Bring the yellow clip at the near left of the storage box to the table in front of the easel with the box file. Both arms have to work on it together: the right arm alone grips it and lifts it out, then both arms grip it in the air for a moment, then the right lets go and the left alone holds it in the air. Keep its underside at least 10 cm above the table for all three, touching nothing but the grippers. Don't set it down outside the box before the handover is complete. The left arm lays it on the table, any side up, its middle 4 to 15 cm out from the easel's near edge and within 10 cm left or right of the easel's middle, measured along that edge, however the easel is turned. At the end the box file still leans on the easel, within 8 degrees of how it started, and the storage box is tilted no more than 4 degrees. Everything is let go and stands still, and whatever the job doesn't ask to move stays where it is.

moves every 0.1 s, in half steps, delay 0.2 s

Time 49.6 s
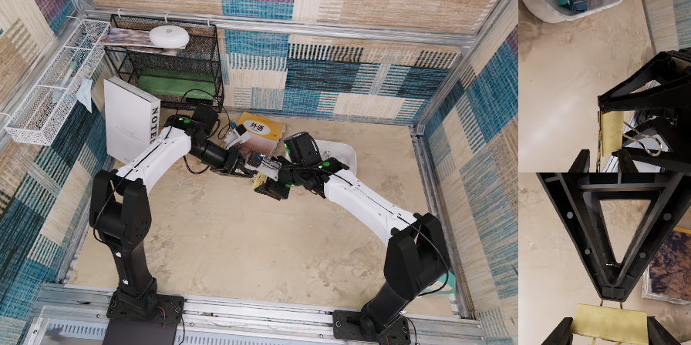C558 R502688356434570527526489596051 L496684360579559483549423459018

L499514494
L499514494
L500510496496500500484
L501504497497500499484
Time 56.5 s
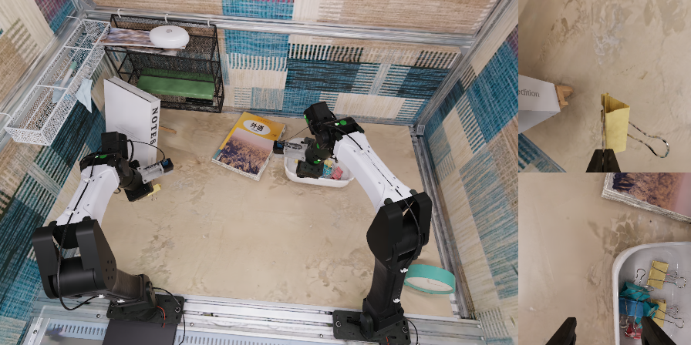C558 R534693371476595521519484597046 L417703362506593535546529416002

R538546506488502477500 L410508522534510537499
R539546507490502476500 L408506526537510538499
R536542505489500478500 L415504522533508535499
R532540502490500480494 L426510521531508531499
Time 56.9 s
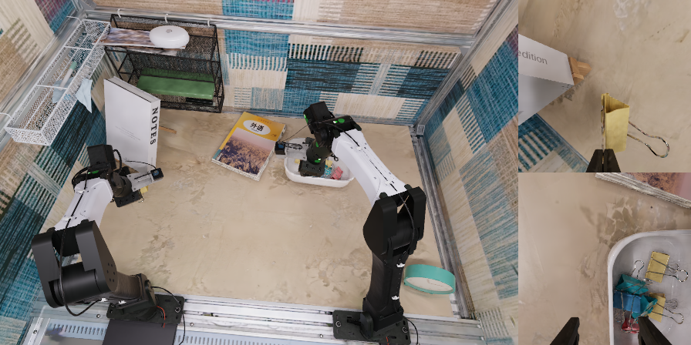C558 R537696373482597519518484597042 L405708362497589546537544418002

R528534497489500483494 L441512525529508526499
R524530495490500485500 L450520520524506522499
R522528496491500487500 L455520518520504519499
R521528494491500487500 L466510517516502514499
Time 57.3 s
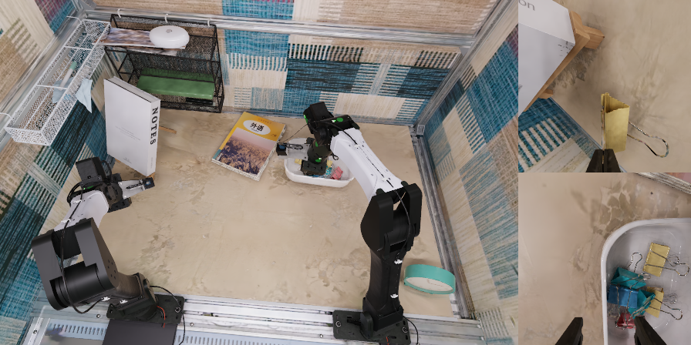C558 R539699375487597519518483597037 L395713363489582556528557422002

R519528493489500487500 L471506514515500513499
R516526492490500489500 L475506512512500510499
R513526491490500489500 L478512504511498508499
R514524488491500491500 L479516502507498505499
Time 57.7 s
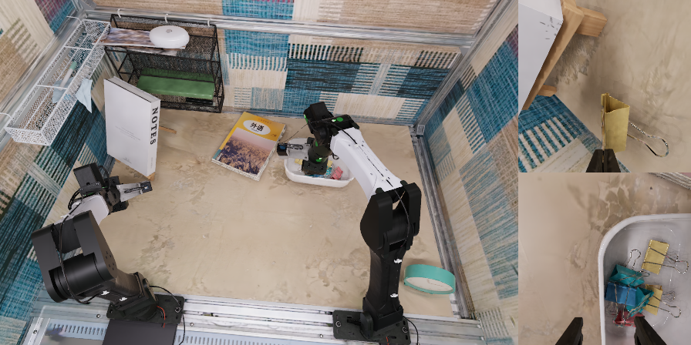C558 R540699376489598519517483597037 L392716365486578561522562425002

R514524488491500491500 L480514501507496505499
R513522489491500491500 L480512501507496505499
R509518491493500495500 L485510501507496505499
R505512493494500496500 L486510498506496504499
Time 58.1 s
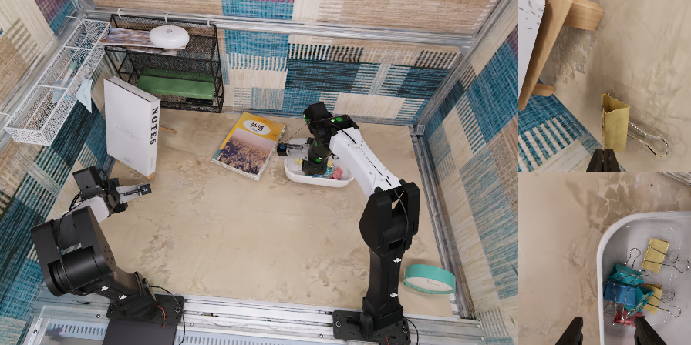C558 R541700376491598518517483597037 L390718365485577562520564426002

R503502496 L488506499504496504525
L488502499504496503525
L489502496504494503518
L489502496503494501500
